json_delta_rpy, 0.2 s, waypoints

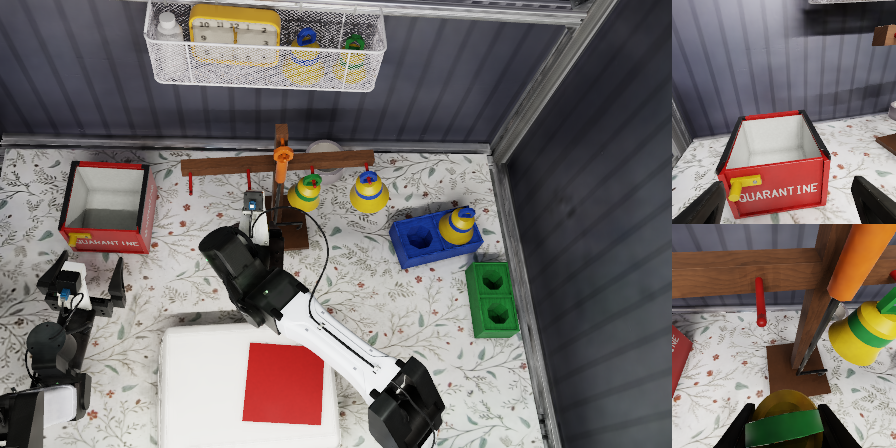R 456 -3 217, 84 -8 -53, -7 -100 4, 45. L 415 289 159, 99 -13 0, -13 -99 -7, 92. Camera 2 -2 1205, 42 -13 -90, -6 -99 12

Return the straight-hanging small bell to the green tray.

{"right": {"position": {"x": -13.3, "y": -72.9, "z": 13.1}, "rotation": {"roll": 2.3, "pitch": -2.4, "yaw": -1.5}, "grip": 0.00}, "left": {"position": {"x": 0.0, "y": -0.2, "z": 0.3}, "rotation": {"roll": 0.0, "pitch": -0.1, "yaw": -0.1}}}
